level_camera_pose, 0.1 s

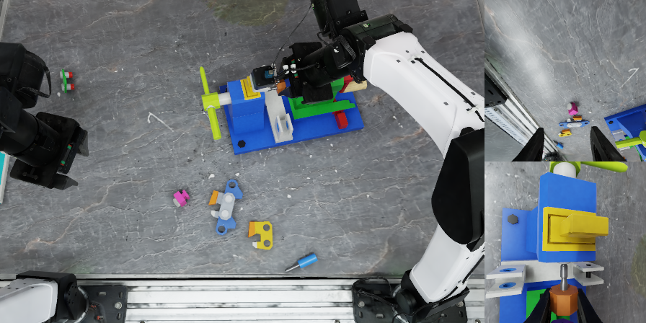R 85 699 386, -50 85 16, -22 -30 93, 25. L -259 641 206, 16 99 0, 27 -4 96, 47. Camera 815, 1 95 32, 100 -1 0
R521675346450585516478470593025 L435660302516599500527496596047

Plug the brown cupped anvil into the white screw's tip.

R520675346450585515479471593000
